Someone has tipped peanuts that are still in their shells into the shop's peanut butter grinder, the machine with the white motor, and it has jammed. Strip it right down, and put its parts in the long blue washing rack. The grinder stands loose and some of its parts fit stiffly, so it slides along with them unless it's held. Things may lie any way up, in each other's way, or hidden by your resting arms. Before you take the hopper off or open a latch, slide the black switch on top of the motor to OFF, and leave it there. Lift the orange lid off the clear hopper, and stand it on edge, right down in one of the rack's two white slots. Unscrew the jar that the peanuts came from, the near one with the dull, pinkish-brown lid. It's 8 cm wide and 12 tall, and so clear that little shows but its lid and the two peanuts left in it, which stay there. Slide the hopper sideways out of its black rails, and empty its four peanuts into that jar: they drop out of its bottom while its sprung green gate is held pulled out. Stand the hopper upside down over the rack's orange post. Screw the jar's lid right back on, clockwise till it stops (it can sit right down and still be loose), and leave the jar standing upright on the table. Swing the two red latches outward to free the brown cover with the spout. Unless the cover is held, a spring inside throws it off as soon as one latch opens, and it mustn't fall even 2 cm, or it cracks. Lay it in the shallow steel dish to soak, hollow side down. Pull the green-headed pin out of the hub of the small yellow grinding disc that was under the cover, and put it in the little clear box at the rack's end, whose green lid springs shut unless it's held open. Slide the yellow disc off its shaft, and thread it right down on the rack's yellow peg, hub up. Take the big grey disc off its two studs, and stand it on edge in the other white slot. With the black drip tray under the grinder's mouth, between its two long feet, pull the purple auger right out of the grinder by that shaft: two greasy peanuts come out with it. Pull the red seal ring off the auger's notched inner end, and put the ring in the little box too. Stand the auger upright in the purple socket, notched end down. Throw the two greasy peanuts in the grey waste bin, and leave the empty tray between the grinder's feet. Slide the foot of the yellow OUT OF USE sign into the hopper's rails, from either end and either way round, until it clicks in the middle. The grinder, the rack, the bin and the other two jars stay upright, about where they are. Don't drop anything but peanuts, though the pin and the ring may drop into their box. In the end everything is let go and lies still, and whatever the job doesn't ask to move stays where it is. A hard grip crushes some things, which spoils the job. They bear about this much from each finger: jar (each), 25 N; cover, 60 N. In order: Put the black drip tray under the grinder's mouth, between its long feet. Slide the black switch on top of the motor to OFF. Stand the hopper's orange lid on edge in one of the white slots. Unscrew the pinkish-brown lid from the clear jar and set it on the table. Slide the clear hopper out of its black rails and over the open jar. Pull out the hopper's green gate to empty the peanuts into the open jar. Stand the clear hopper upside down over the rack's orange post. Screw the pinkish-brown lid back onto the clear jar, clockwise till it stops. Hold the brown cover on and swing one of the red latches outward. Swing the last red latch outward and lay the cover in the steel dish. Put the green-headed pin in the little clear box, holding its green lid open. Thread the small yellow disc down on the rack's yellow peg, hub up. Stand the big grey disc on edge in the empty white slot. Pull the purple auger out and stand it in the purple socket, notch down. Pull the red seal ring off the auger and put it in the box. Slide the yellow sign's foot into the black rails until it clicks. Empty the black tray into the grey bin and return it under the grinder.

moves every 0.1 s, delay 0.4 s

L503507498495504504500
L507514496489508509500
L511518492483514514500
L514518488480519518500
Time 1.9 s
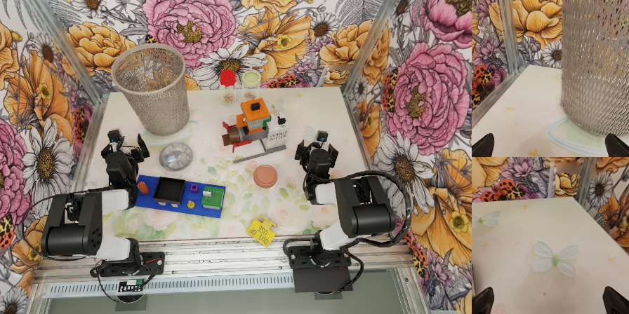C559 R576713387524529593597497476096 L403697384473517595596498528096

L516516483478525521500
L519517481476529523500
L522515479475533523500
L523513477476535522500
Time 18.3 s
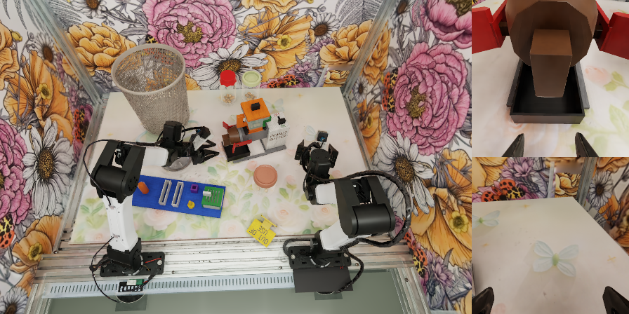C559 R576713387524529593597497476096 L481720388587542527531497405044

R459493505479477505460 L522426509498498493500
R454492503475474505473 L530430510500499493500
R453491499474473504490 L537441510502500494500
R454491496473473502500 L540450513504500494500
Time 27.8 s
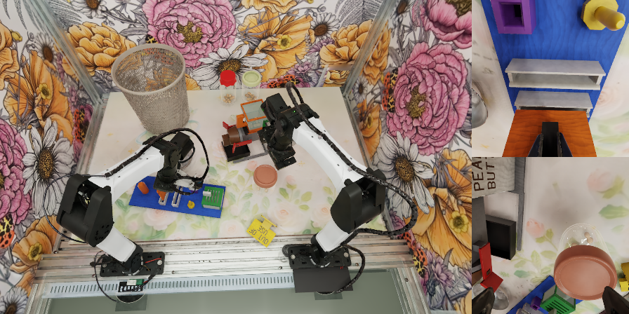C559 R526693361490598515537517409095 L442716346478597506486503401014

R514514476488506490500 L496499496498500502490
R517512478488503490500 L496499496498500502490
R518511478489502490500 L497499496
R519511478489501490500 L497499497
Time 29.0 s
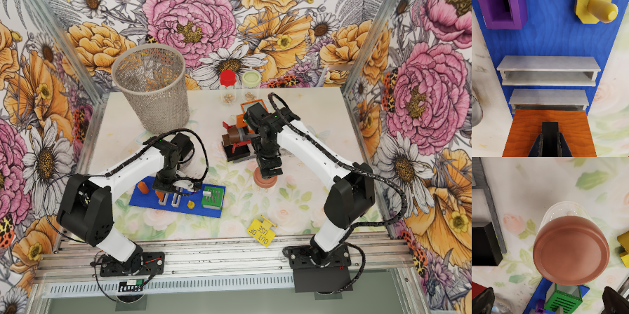C559 R522697356496600506521507402095 L441716345477597504485501401014

R501500498
hold
R499499501
R499499502
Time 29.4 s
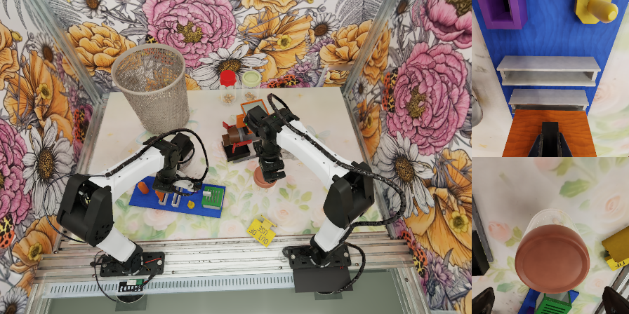C559 R524698353501600501521501402095 L441716345476597504485500401014

R499499502
R499499502
R499499502
R499499502
R499499502
R499499501
R499499501 L501501501
R499499501 L501503502502499500490
R499499501 L501504501
R499499501 L500505500
R499499501 L499505498
R499499501 L498504497
L498503497
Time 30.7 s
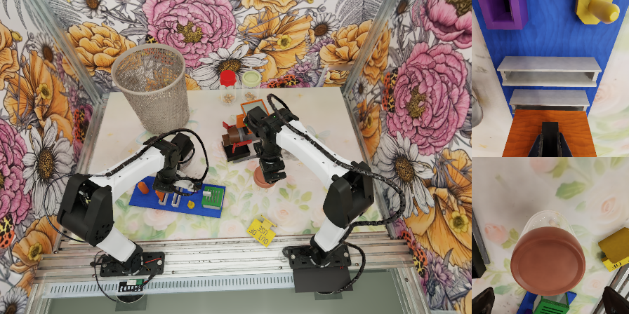C559 R525698352502600500521499402095 L441716346477597505485501401014

L498502497
L498502497
L499501498
L501502500
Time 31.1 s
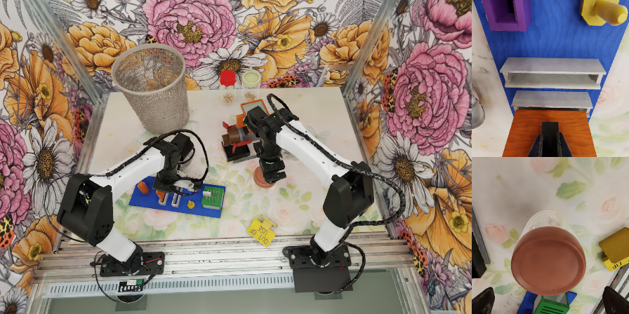C559 R525698352502600500521500402095 L441717346477597505485502401014

L502504502
L504508502501500499490
L505510501500501498490
L502511500499501496490
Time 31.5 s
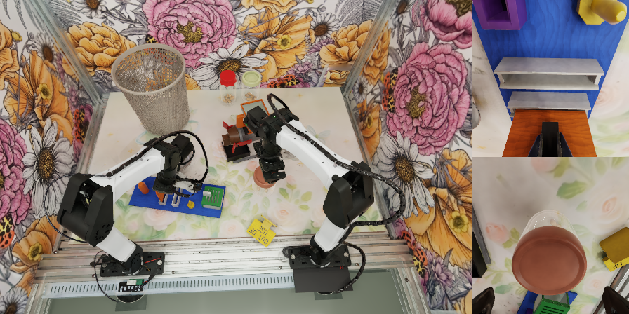C559 R525698352501600500521500402095 L441718345476597505485501401014

L498511499498500494490
L498508499497500495490
L499504500498500496490
hold
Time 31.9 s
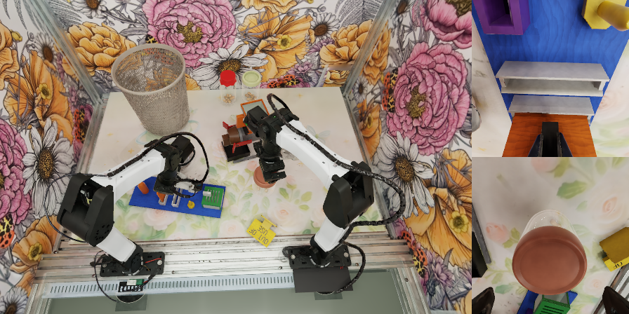C559 R525698353501600500521500402095 L441720346477597506485503401014

hold
hold
L500500500499501499517
L500500500499501499517
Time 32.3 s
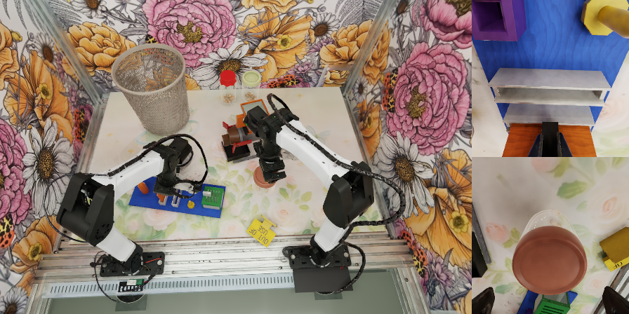C559 R525698353501600500521500402095 L441722345480598505486502401014

L500500500500501499514
hold
hold
hold
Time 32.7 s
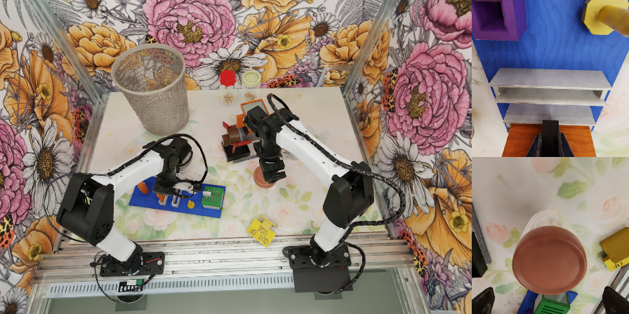C559 R525698353501600500521500402095 L441722346481598504486502401023

L501492496499500500500
L501484492497499501500
L507473494500498499500
L513464498503497497500
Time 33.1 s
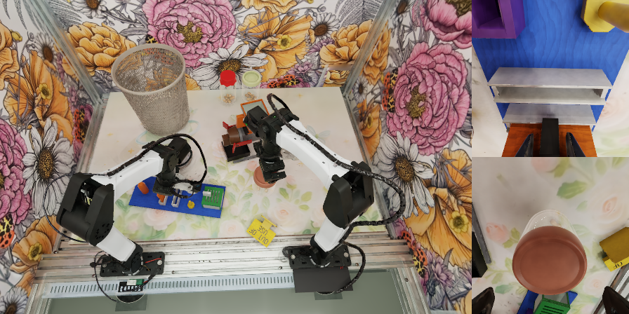C559 R525698353501600500521500402095 L441722346481598504485501401029

L529460504512495489540
L542461506519493482540
L553463506524492474540
L562464510528491468527
L565469509528490464518
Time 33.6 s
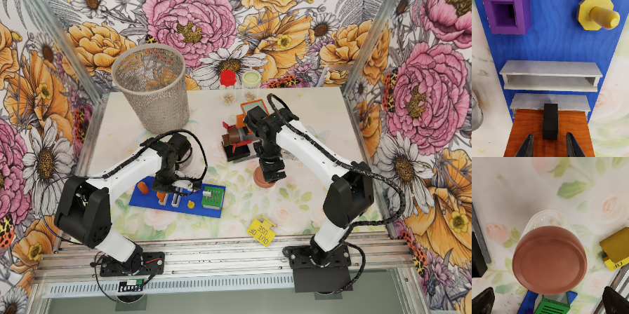C559 R525698353501600500521500402095 L443715346482598507486504401039

L568471510527489462505
L570472510524489458500
L572469511523488455500
L571469510521488452500
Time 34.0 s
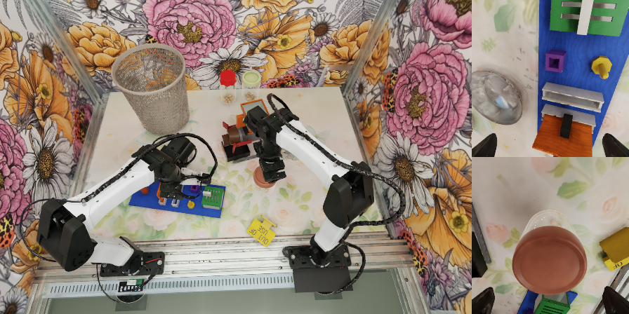C559 R525698353501600500521500402095 L456704346503595530492530405093

L571468508519488450500
L567468507515488449500
L564466506513489448500
L560466505509489449500
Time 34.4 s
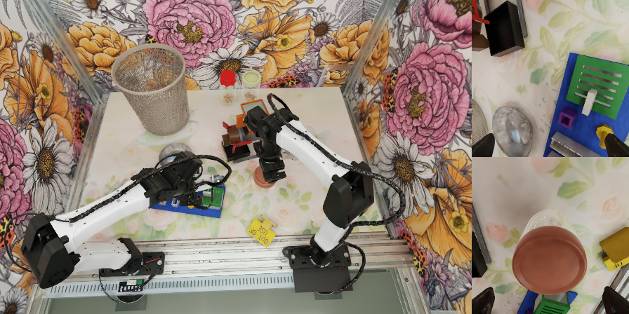C559 R525698353501600500521500402095 L476701344534579551513550415095

L557469503506490450500
L552472502502491451500
L547474500500492452500
L541479500497493455500
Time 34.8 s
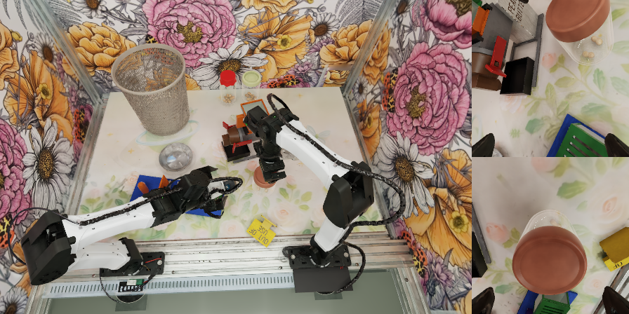C559 R525698353501600500521500402095 L491701342554558561535550421095

L537482500496495457500
L530486502494495462500
L526490503493496465500
L520494504493496471500
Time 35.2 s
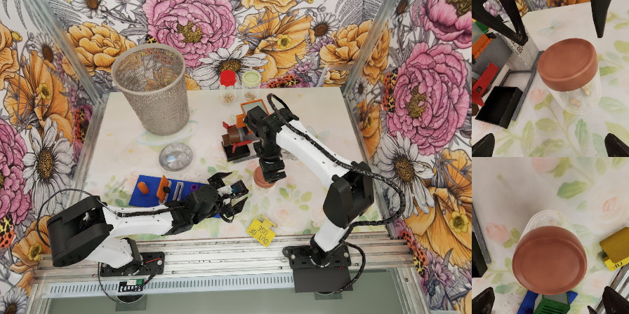C559 R525698353501600500521500402095 L506705340567536564555533423095

L517498506494497476500
L513498506496497482500
L512497507497498486500
L510489506499498487500
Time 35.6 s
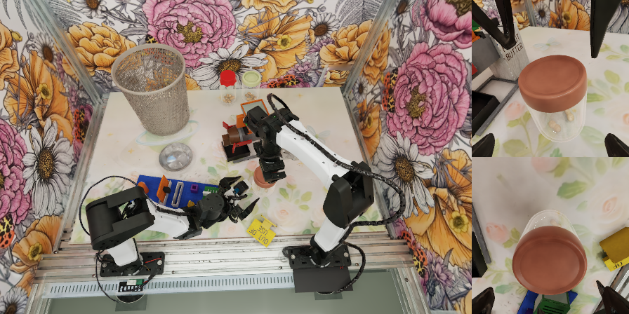C559 R525698353501600500521500402095 L512710341572526565563515424095

L510485504500499489500
L508484503501499490500
L508485503501499491500
L508486503501499492500
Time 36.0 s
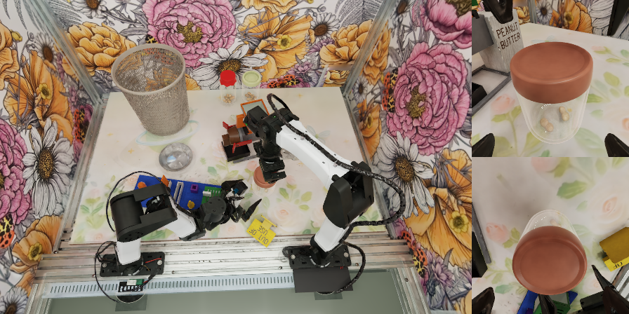C559 R525698353501600500521500402095 L514716342572524565566505425095

L507487503501499492500
L506489502501499493500
L503494501501500496500
L501497501
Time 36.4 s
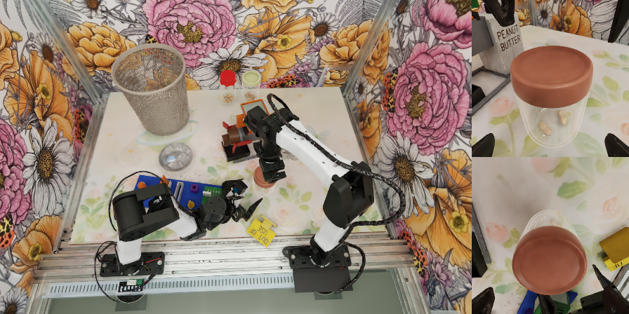C559 R525698353501600500521500402095 L515715342573522565566503425095

hold
hold
hold
hold
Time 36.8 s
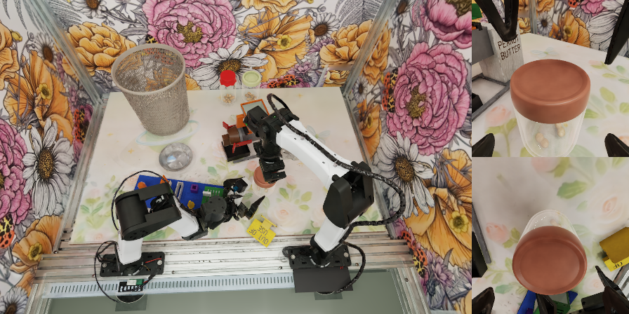C559 R525698353501600500521500402095 L516712343574517565566500425095

hold
R498506502501500501500 L504505503
R497512504502499502500 L508509506500500500500
R497519504 L511513510
R499524501 L511515512
R499525500 L512513513
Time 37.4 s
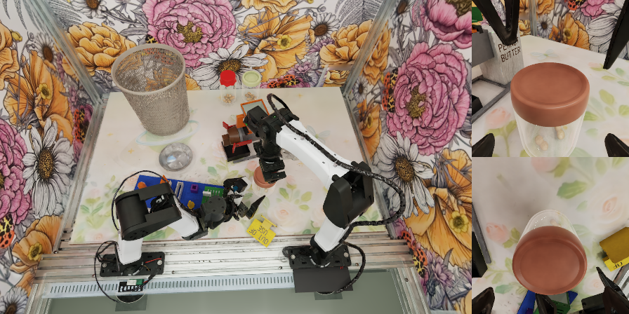C559 R524698353501600501521500402095 L517712343574516565566499425095

R499524500 L514511512
R500521499 L515510512
R500519498500500500500 L514510512
R500513498 L511510511501501501500
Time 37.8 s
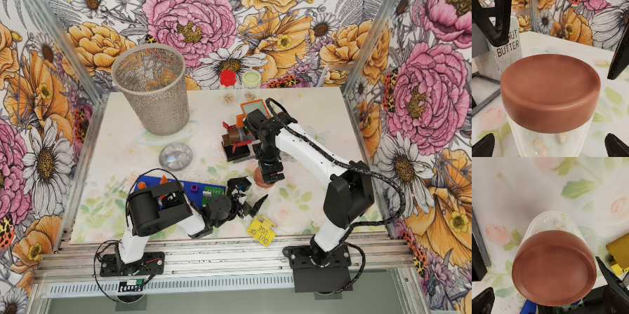C559 R524703353501600502521502402095 L520717346573518566567500426095

R501508497 L509509509
R501506497 L505505505
R502505496 L502504502
R502505496 L500503500
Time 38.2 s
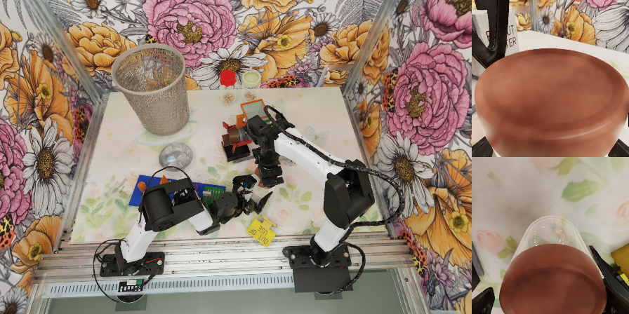C559 R524709353501600502521502402095 L525721351573517567568499426095

R502505496 L499503500
R503505496 L499503500
R503504496 L499503500
R502503497 L499503500
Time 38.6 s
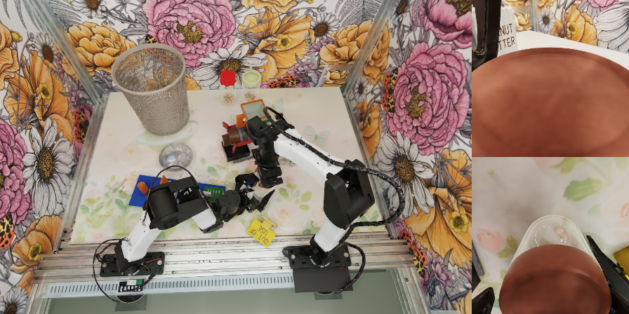C559 R524709353500600502521502402095 L527722352573516567568499426095

R501502499 L499503500
L499503500
L499503500
L499503500
L499503500
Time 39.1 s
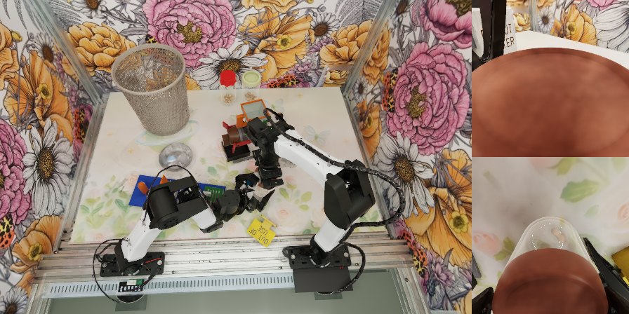C559 R524710352501600502521502402095 L527722352573516566567500426095

L500503499
L499502500
L500502500
L500501500
hold
R500500500499500500495 L500501500499499500495
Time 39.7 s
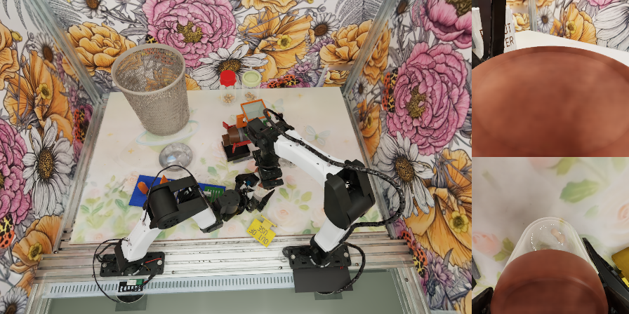C559 R524710352501600502521501402095 L527722352573516566567500426095

R500500500499500500495 L500500500499500500495
R500500500499500500494 L500500499500500499494
R500500500499499500494 L501499499500500499494
R500500499499499500494 L500498499500500499494
R499500499499499500494 L500498500500500499494
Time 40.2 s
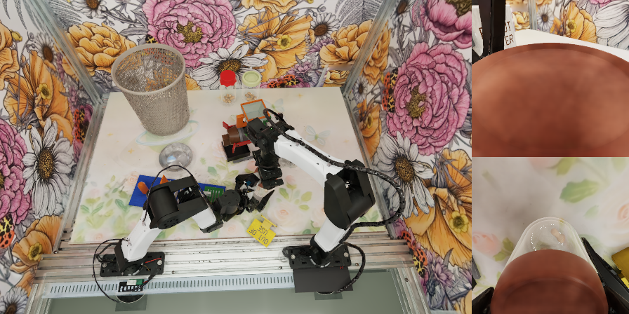C559 R524710352501600502521501402092 L526722352573517566567501426092

R499500499499499500495 L500498500
L500498500
L500498500
R500500499499500500507 L500498500500499499507
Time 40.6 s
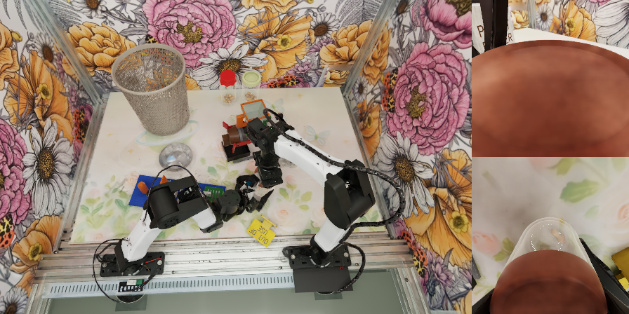C559 R524710352501600502521502402084 L527723352574518565566501425085

L500498500
L500498501
L499498502
L499498502
L499498501
R500500499500486499500 L499498501
R501499499500472499500 L499498501
R501500499500456499500
R501499499500446499500
R501499499500442498500
R501499499500443498500
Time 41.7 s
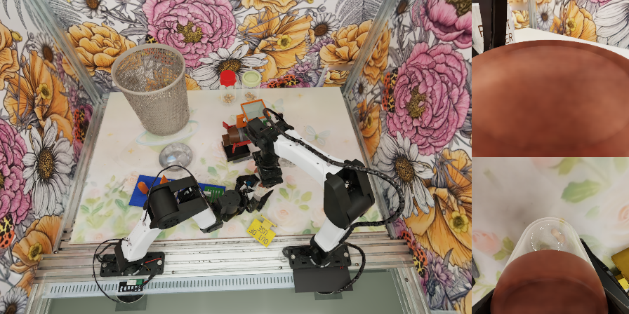C559 R524710352500600502529501404083 L526723352573518566567500426084

R501499499500451499500
R501499500500459499500
R501500500500470499500
R500500500500478499500
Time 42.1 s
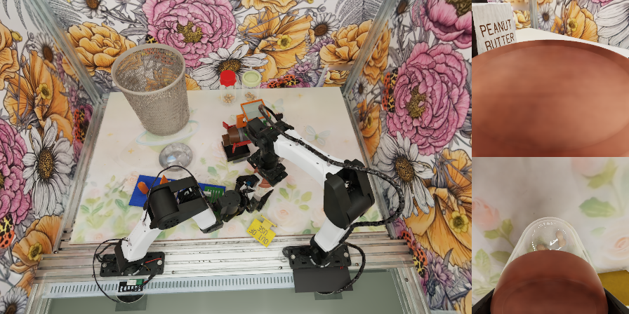C559 R524710351500600501567501426083 L526723352573518566567500426084

R500500500500489500514
R501500500500497500508
R500500501501511500500
R498500504502522501500
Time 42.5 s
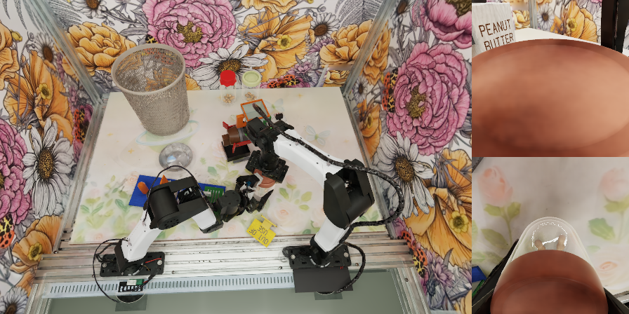C559 R525710351500600501591500459083 L526723352573518566567500426084

R498500505503532501500
R499500506503539501500
R499500506503538500500
R499500506503535500500
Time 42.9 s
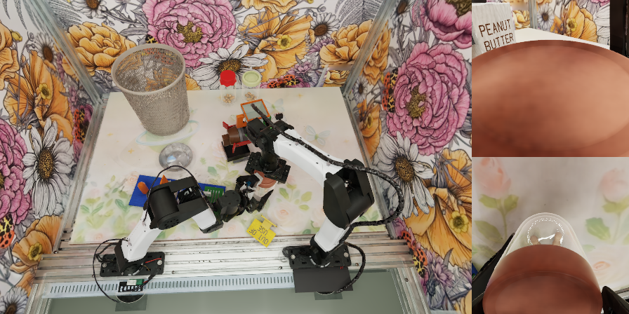C559 R526710349501600498591499459092 L526723352573518566567500426084

R499500506503526500500
R500500505503519500500
R500500506503512500495
R500501505503508500495
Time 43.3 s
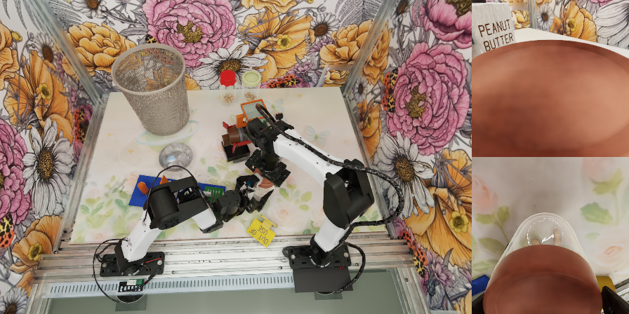C559 R525710350500600498575499434092 L527723352573518566567500426084

R500501505503505500494
R500501504503504499494
R501501504502503499494
R502501503
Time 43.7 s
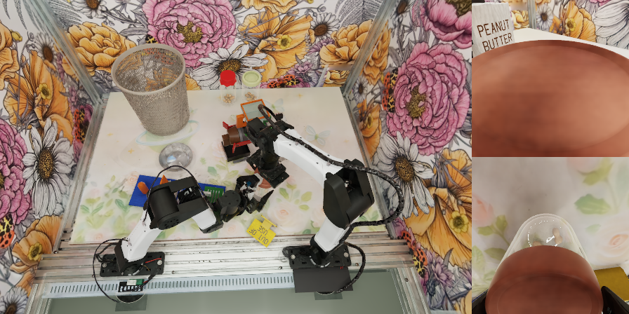C559 R525710350500600499563499422088 L527723352574518565566500425084

R502501503
R501501503
R501501502502500499507
R501500503
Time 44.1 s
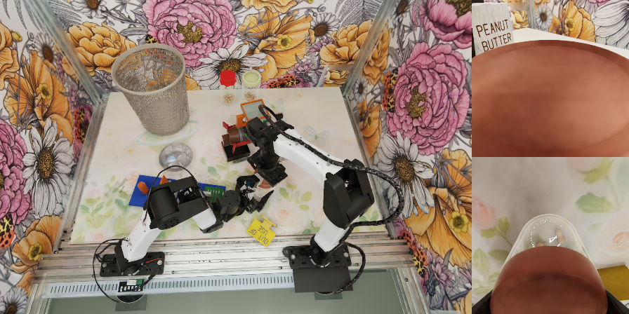C559 R524710351500600499560500420083 L527723352574518565566500425084

R502500503
R502501503
R501501502
R501500501501488500500
R501500500501476499500
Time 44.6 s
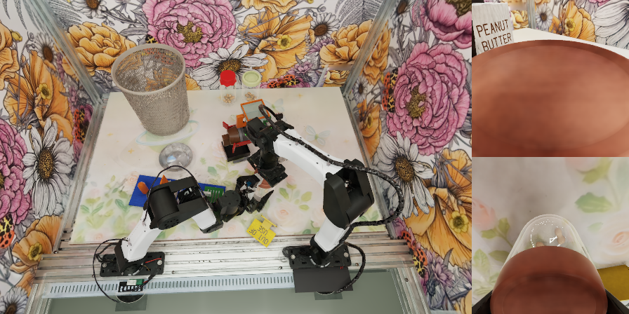C559 R524710351500600500559500419083 L527723352574518565566500425084

R501500500501465499500
R501500500501459499500
R502500500500461499500
R502500500500465499500
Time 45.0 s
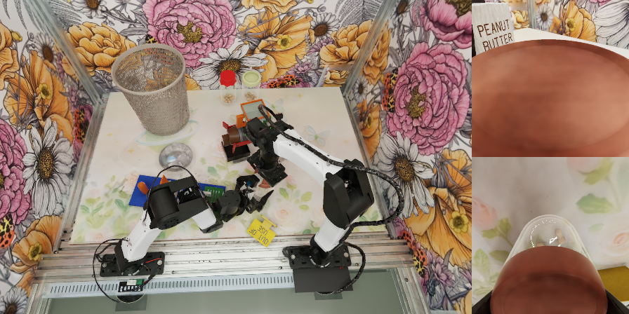C559 R524710351500600500562500422083 L527723352573518566567500425084

R502500499500473499500
R502500499500480499500
R502497499500488499500
R501493499500493500500
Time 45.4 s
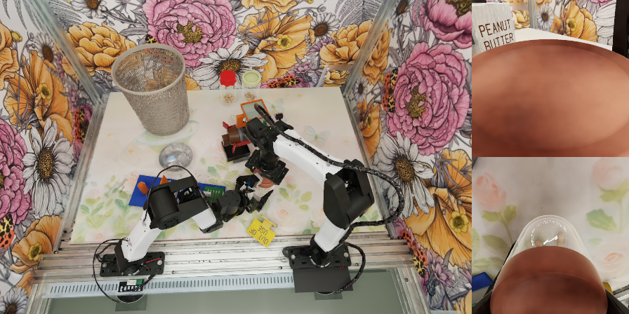C559 R525710350500600501586500449083 L526723352573518566567500426084

R501493500500496500500
R501493500
R501493500
R501493500
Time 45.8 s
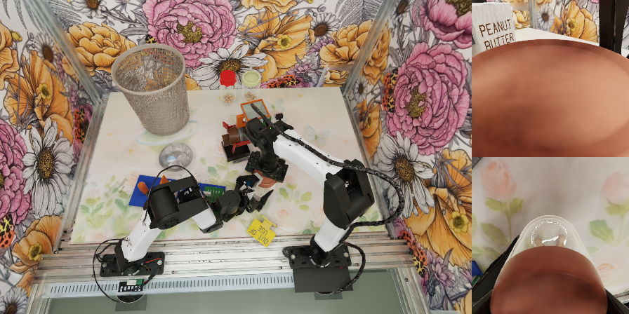C559 R525710350500600501592500462083 L526723352573518566567500426084

R501493500
R501493500
R501494500
R501494500
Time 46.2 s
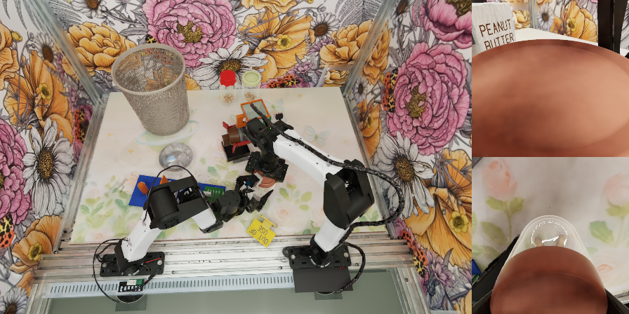C559 R525710350500600501593500463083 L526723352573518566567500426084

R501496500
R500497500 L500503499
R500498500 L500503499
L500503499
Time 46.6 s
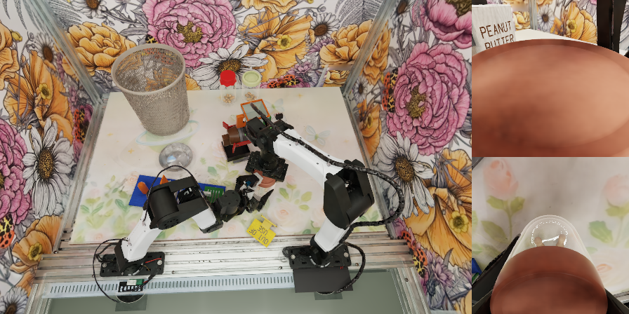C559 R525709350500600501593500464083 L526722352573517566567500426084

L500504499
L500504499
R500495500 L500504499
R500492500 L500504500
R500492500 L500504500
R500495500 L500506500
R499497500 L500508500498500503500
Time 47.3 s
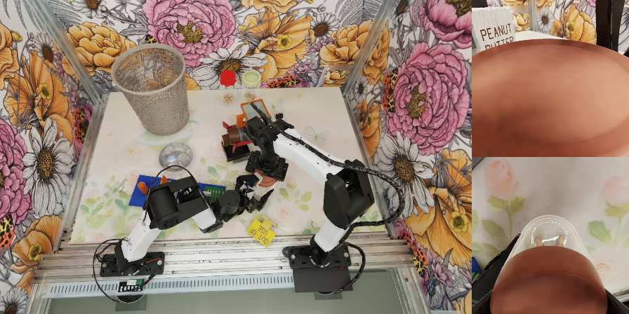C559 R525709350500600501593500464083 L527722352573516566567500426084

R499497500 L499508500498500503500
R499497500 L499508500498500503500
R499497500 L499508500
R499497500 L499508500
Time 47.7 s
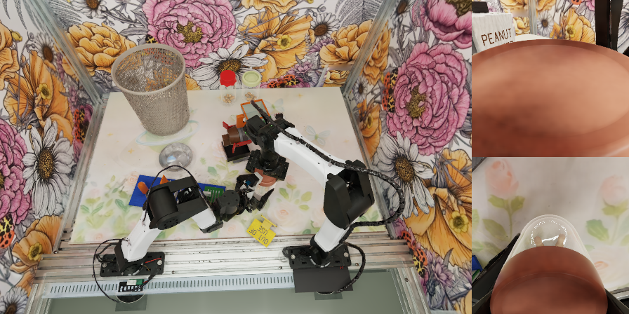C559 R525707350501600500593500464083 L527720352574514566567500426084

R499497501 L499508500
R498498500 L499508500
R498498500 L498508500
R498498500 L498508499
R498498500 L498508499
R498498500 L498508499
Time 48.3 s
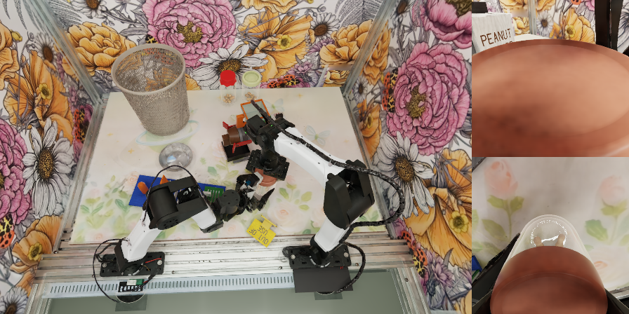C559 R526707350501600500593499464083 L527720352574514566567500425084

R497502502 L498507499
R496506503502500502500 L498506500
R497509502 L498506500
R497512502501500501500 L498506499
R498512500 L499505499
R498510500 L499504500
R499509500500501501514 L499503500
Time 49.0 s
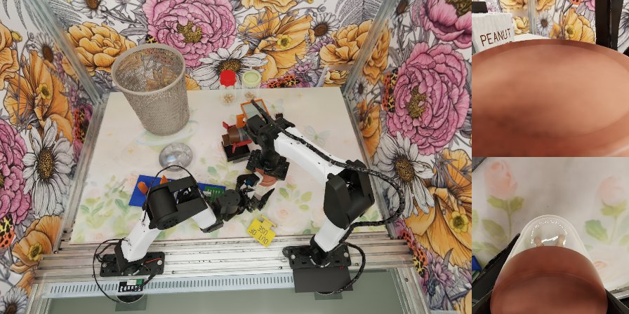C559 R526707350501600500593499464083 L527720352574515566567499426084

R499508500500500501508
R498509499 L500496500
R498513499 L501496500
R498516498496500499500 L501496500
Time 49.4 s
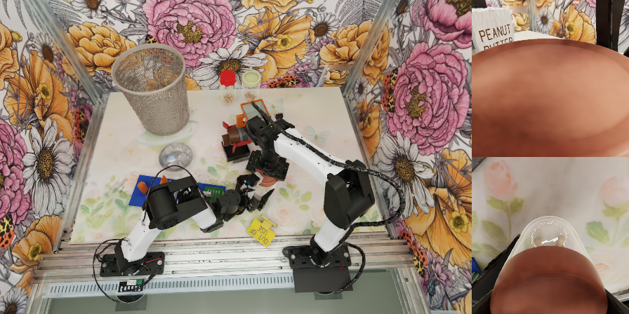C559 R526708350500600501593500464085 L527722352573517566567499426084

R499516498496500498500 L501496500
R500515497496500498500 L501496500
R500512497496514499500 L501496500
R500505498498528500500 L501496500
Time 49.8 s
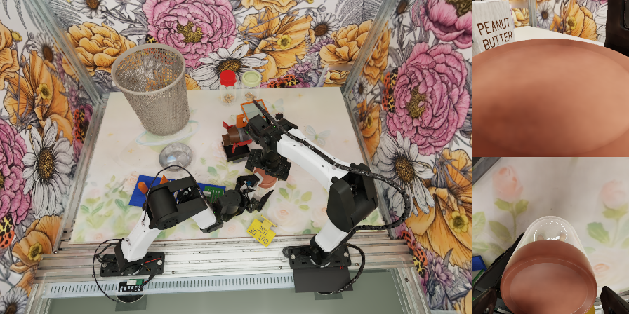C559 R525706351499600504593503464091 L527723352573519566567500426084

R499501499499544501500 L501496500
R499500499499554502500 L501496500
R500500499499557502500 L501496501
R500500498499556501500 L501496501
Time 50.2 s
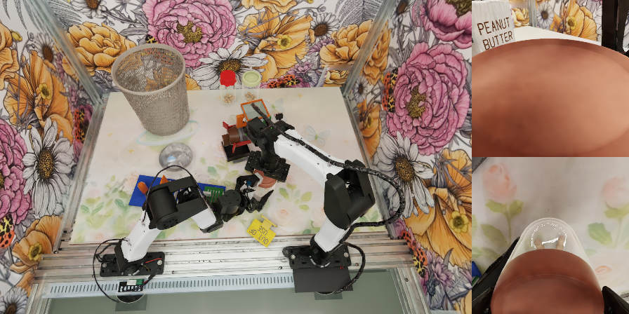C559 R525710351500600502590500456091 L527723352573519566567500426084

R499500498499549501500 L501496501
R500500497499542501500 L501497501
R500500498499531501500 L501497500
R500500498499523501500 L501497500
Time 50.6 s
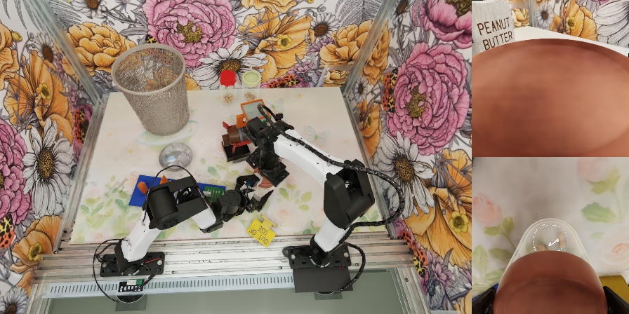C559 R525710352501600502558501419091 L526723352573519566567500426084

R500500497499513500495 L501497500
R500500497498506500495 L501497500
R501500497498503500494 L501497500
R501500497498502500494 L501497500
